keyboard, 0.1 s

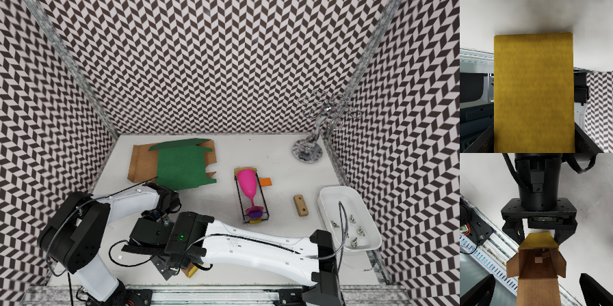R -139 598 151, -24 95 21, 71 3 70, 90. L -148 711 158, 62 45 -64, 72 0 69, 64. Camera 797, -1 77 64, 100 1 0

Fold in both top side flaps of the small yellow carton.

L> x6
